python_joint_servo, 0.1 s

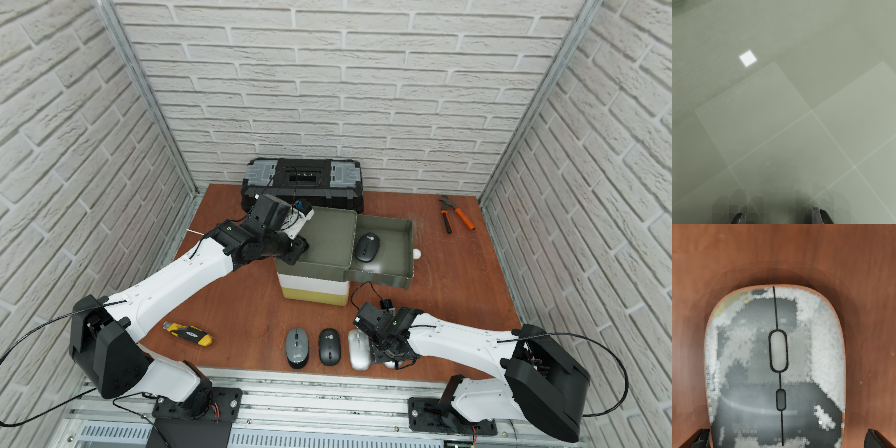R joints 55 76 36 -49 14 46, 140 -174 30, 19 -12 -97, 14 -98 15, 66. L joints -33 84 74 -39 1 2, 336 82 223, 54 -38 -75, -57 -82 0, 31. Camera -123 -25 859, 64 2 -77, 4 -100 1
right.servo_j([0.967, 1.334, 0.634, -0.851, 0.237, 0.799])
right.gripper.move(0.066)
left.servo_j([-0.569, 1.467, 1.300, -0.679, 0.022, 0.030])
left.gripper.move(0.031)

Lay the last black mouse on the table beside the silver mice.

right.servo_j([0.985, 1.225, 0.817, -1.113, 0.221, 0.820])
right.gripper.move(0.069)
left.servo_j([-0.570, 1.482, 1.290, -0.729, 0.025, 0.038])
left.gripper.move(0.030)
